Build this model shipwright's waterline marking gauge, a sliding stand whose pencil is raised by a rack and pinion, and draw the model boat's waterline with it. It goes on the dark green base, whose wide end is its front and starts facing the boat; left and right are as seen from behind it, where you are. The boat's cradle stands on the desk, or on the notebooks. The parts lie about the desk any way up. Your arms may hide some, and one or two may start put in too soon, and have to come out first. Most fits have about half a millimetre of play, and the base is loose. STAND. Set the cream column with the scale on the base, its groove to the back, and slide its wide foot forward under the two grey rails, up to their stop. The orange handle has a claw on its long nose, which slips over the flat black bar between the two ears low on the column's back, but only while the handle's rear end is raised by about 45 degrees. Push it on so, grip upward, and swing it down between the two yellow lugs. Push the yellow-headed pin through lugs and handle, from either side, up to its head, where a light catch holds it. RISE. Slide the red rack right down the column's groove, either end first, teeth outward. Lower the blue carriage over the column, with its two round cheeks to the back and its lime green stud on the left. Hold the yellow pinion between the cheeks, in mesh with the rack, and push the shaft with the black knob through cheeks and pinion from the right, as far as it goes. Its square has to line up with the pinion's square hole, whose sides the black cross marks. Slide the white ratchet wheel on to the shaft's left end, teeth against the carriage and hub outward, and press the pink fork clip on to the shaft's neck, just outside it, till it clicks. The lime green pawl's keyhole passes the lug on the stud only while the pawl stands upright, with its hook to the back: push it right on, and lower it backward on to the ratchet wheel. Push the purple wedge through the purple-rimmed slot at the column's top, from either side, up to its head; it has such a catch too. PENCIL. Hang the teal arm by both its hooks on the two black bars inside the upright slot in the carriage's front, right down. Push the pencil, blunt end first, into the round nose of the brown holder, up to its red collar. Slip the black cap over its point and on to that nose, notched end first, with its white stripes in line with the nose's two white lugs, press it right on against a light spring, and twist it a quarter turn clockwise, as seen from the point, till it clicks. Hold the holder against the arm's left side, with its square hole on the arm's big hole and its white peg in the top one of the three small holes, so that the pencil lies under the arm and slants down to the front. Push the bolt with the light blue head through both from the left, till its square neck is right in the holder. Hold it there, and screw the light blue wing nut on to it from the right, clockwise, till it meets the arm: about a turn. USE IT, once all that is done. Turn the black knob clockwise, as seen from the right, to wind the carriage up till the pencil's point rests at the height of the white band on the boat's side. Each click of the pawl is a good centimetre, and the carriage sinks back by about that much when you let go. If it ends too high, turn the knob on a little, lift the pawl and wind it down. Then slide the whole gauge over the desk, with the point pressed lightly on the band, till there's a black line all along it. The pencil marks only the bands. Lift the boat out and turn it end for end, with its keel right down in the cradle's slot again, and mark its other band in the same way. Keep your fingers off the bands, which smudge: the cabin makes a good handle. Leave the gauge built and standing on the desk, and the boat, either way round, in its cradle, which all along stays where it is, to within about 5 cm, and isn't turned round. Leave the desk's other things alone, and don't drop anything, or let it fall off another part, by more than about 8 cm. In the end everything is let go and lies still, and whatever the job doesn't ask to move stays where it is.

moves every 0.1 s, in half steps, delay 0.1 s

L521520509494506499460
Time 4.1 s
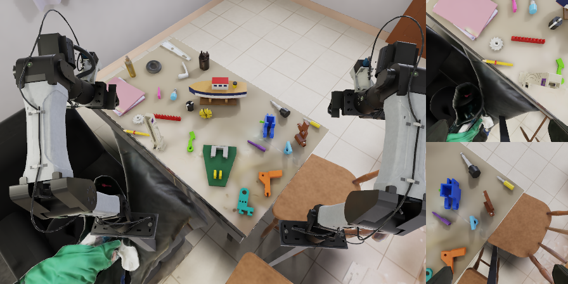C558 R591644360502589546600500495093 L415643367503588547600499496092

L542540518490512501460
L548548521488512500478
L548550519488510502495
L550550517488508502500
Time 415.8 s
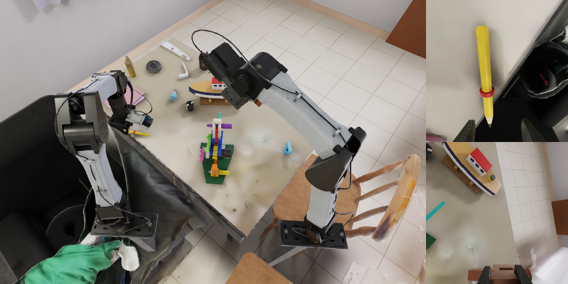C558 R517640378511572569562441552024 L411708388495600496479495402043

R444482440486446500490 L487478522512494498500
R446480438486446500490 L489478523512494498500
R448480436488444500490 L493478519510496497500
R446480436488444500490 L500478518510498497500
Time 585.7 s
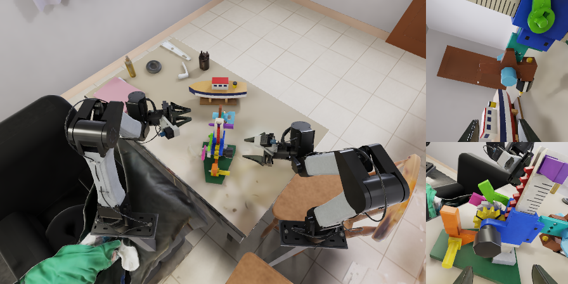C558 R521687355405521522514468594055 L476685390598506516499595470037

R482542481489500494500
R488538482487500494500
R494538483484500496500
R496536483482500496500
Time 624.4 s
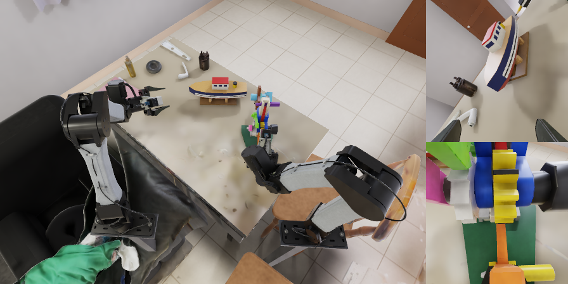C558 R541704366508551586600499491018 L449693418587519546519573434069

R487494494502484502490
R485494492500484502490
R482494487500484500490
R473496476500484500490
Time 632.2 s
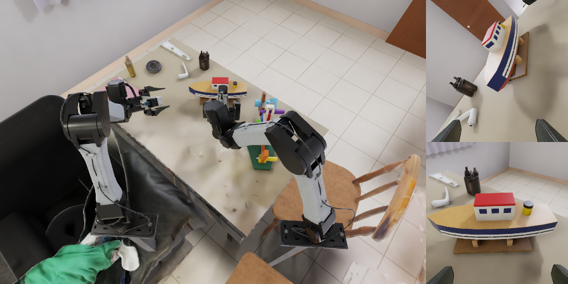C558 R505689413504529596600501496091 L449693418587519546519573434069

R484502556506494499500
R481500548504492501500
R484500542504494501500
R487500539504494501500
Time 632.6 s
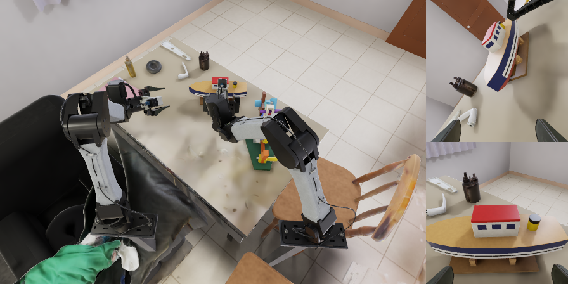C558 R504689420503527596600500497091 L449693418587519546519573434069

R487502535
R488502531
R488500531
R488500531
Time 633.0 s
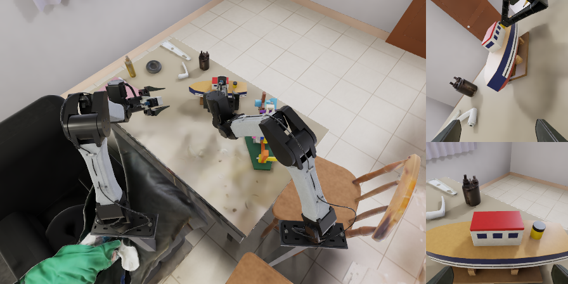C558 R504689424503526596600499497091 L449693418587519546519573434069

R488502529
R489504521
R490504515
R490504513
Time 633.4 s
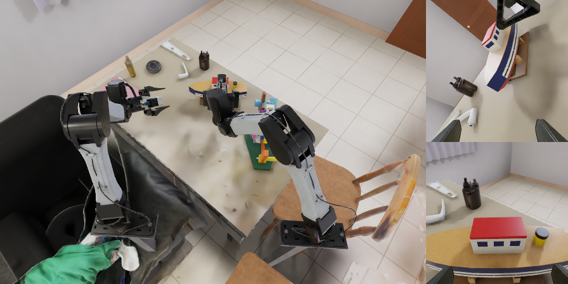C558 R504689425503526597600500497091 L449693418587519546519573434069

R490504513
R490504513
R490504513
R493504509
R495502505
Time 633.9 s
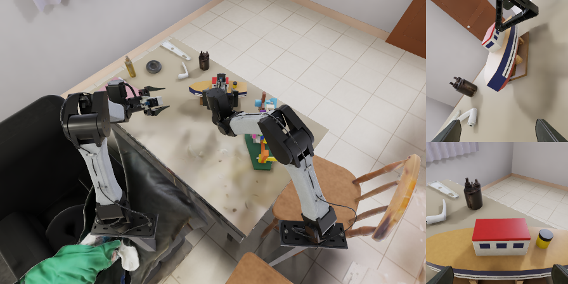C558 R503690427502526597600500498091 L449693418587519546519573434069

R497500504
hold
hold
hold
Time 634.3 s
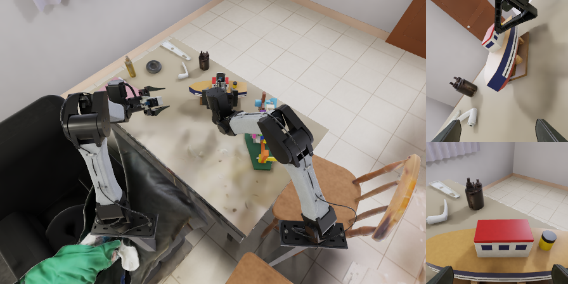C558 R503690427501526597600500499091 L449693418587519546519573434069

hold
R502506516
R502510531
R502510527
R503510525
R499506522
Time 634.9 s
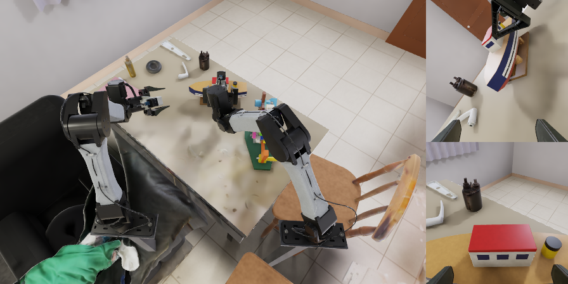C558 R504691432502526596600500498091 L449693418587519546519573434069

R497502522
R500504514
R500504512
R498504514
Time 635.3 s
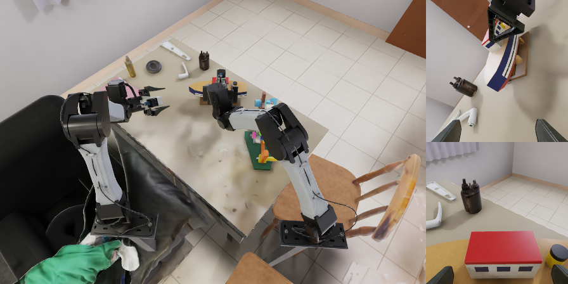C558 R503692435501526597600500498091 L449693418587519546519573434069

R498504516
R500504516
R500504512
R499502508
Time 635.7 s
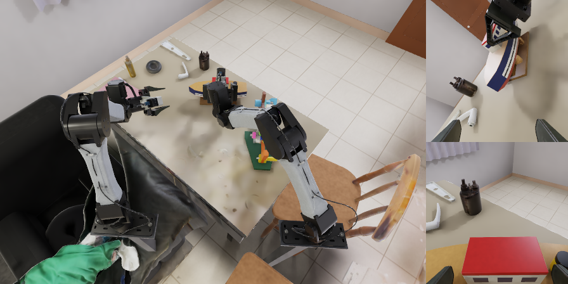C558 R503693437501526597600500499091 L449693418587519546519573434069

hold
hold
hold
R500500500500500500460
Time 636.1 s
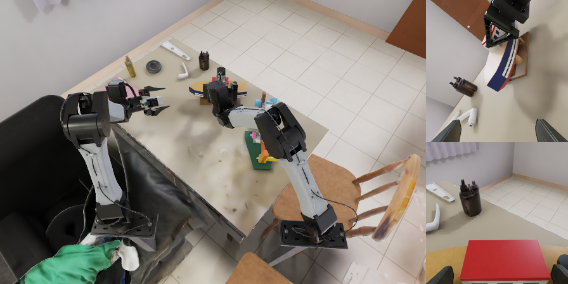C558 R503693438501526597600500499091 L449693418587519546519573434069

R500502500500500500460
R500500500500500500460
R500500500500500500460
R500500500500500500460
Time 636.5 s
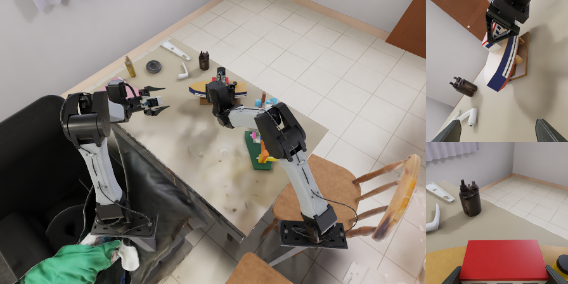C558 R503693438501526597600500499070 L449693418587519546519573434069

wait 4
R498494502502500500490
R495486505504500503490
R495480507506500503490
R494472511507502505490
R495466509507500505490
R495462509507500505490
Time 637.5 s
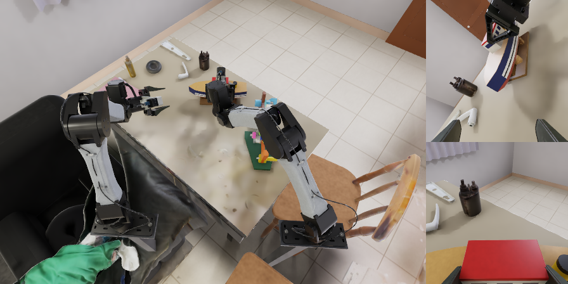C558 R503693438502526596600500498070 L449693418587519546519573434069

R495456509507500505490
R495450509507500505490
R495440507507500505490
R495430505508500503490
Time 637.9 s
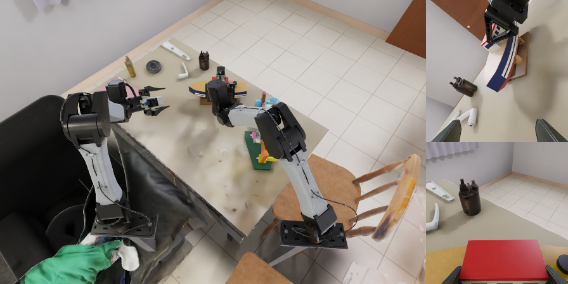C558 R503692438502528596600500498070 L449693418587519546519573434069

R495418503508500503490
R496404501508500503490
R498406502510500503490
R498408500514500504490
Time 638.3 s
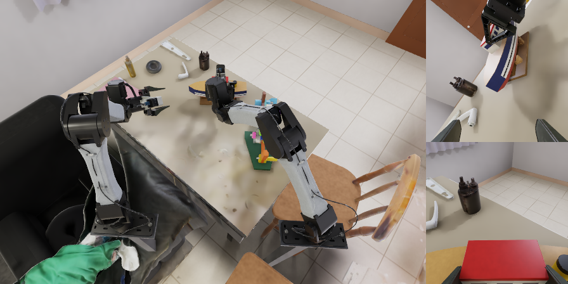C558 R503692439502531595600499498070 L449693418587519546519573434069

R498408498514500504490
R498408498514500504490
R498408498514500504490
R496408497514500504490
R498410498514500504490
R498410498514500504490
R502414500516502504490
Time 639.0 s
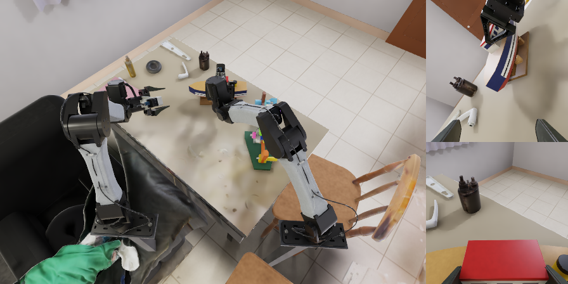C558 R503692439501532595600498499070 L449693418587519546519573434069

R504416501516504504490
R506422501515504506490
R504432503515506510490
R500458502511504512490
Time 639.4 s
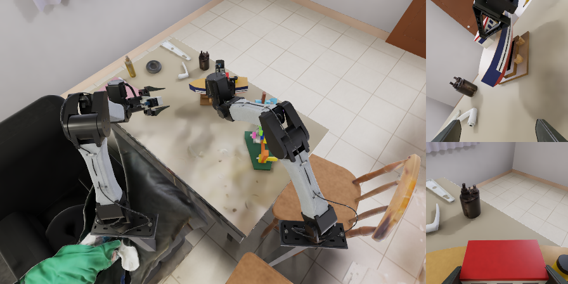C558 R504683439502528596600496499070 L449693418587519546519573434069

R498492502503502508490
R496518501
R494524501
R494524501
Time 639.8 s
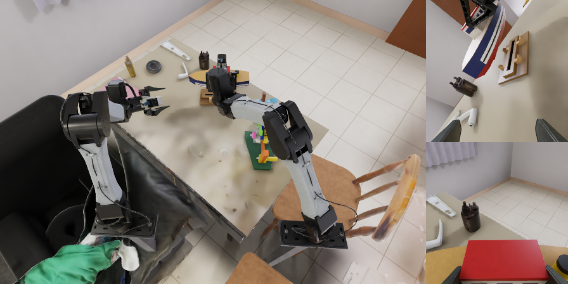C558 R504678439503525597600499497070 L449693418587519546519573434069

R494524501
R494524501
R494522501
R494522501
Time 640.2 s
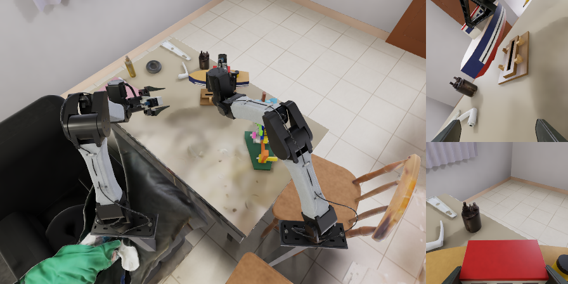C558 R504678439502525597600501497070 L449693418587519546519573434069

R496522501
R496520501
R498520502
R498518502
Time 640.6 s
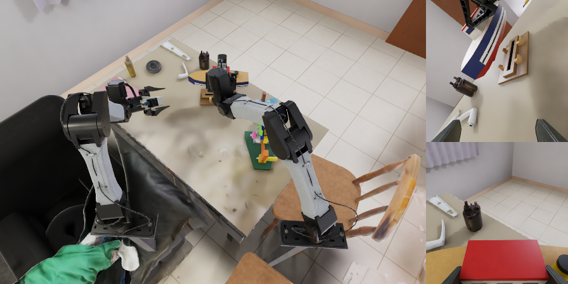C558 R504679439502525597600501498070 L449693418587519546519573434069

R498512502
hold
R500494500
R500490500
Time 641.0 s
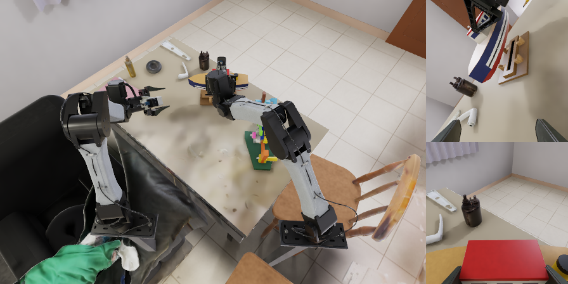C558 R504682439502527596600500498070 L449693418587519546519573434069

R500490500
R488488502497486495490 L514482500484500498523
R475488503491472489490 L529464498468502498523
R465478501488460486490 L538432499466502499510
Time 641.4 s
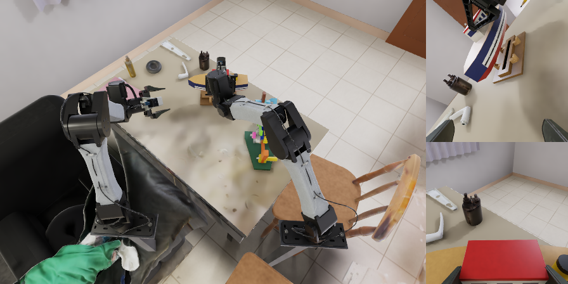C558 R502685439498531595600497503070 L451697415587525542520560423091

R460458500491454489490 L542394504473502502500
R460438498495450491490 L541382494475502503500
R464424497497448494490 L538388485473500504500
R473412494501450494490 L536400473473500504500
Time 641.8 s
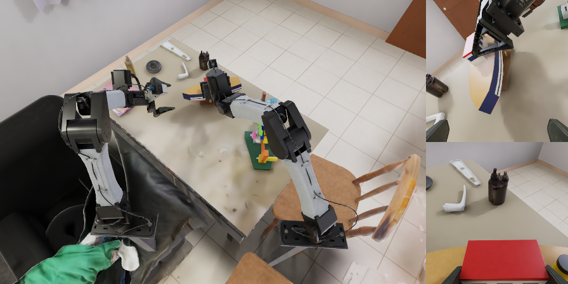C558 R494689436479543588596491528070 L458685412588535532518538409091

R475406489503452496490 L533404466475500505500
R476406483504458499490 L524416473485500504500
R473404474504458501490 L522416469487500504500
R472406470504456503490 L522418459483500506500
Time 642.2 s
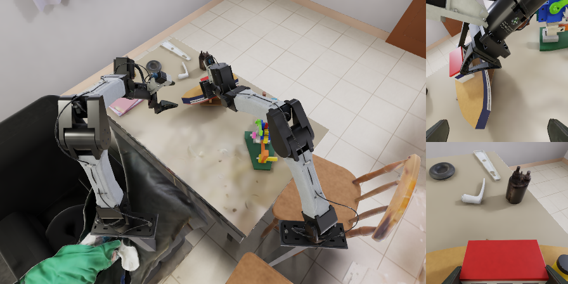C558 R492687435466550580589489545070 L462675405588542524516520403091

R476404472505458505490 L522418455483502506500
R480400471507456507490 L525416453487502506500
R482394469509454507490 L527420447487502506500
R487390474511460510490 L524432457491502505500
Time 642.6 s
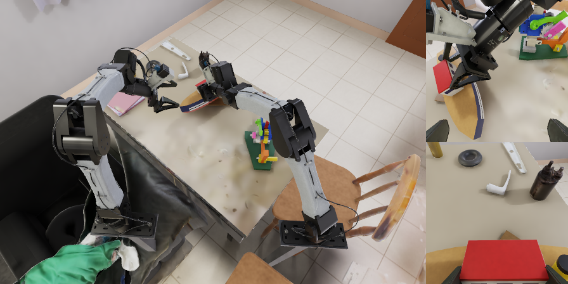C558 R488689429453556568578491562070 L466667395587548514514503401091

R484386468512454512490 L534452474497500504500
R481384459512448514490 L543472484500500502500
R479384449512442518490 L534480489
R478386442511438520490 L518484488
